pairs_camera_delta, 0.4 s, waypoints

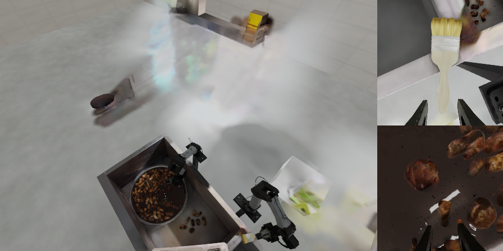R -121 550 1683, -32 62 72, -24 -79 57, 33. L 495 728 1176, -34 62 71, -26 -79 56, 39. Camera 1447, 0 -60 -80

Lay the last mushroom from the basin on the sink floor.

R: position x=-15 y=+30 z=+33 rotation rx=+0.2 ry=-1.8 rz=-3.0 grip=-1 | L: position x=+1 y=+0 z=-1 rotation rx=-0.1 ry=+0.2 rz=-0.1 grip=-1
